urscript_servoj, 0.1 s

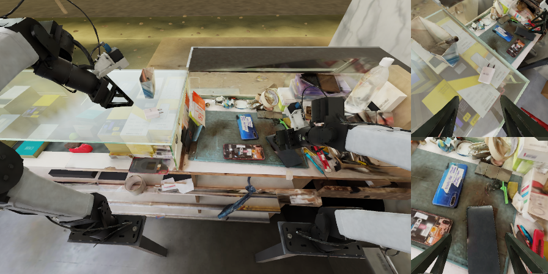R joints 2 70 33 -14 -8 -11, 312 -275 73, 61 16 -78, 27 -96 1, 91. L joints 12 83 85 -73 36 50, 312 273 245, 38 -52 -76, -73 -67 10, 70. Camera -90 -1 549, 64 5 -77, 5 -100 -2
servoj([0.0403, 1.2290, 0.5829, -0.2509, -0.1427, -0.1938]) # right
rq_move(3) # right
servoj([0.2042, 1.4455, 1.4787, -1.2703, 0.6293, 0.8811]) # left
rq_move(61) # left

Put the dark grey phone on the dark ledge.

servoj([-0.0582, 1.0597, 0.4875, -0.2699, -0.2621, -0.3157]) # right
rq_move(0) # right
servoj([0.2052, 1.4648, 1.4525, -1.2484, 0.7340, 0.9917]) # left
rq_move(63) # left
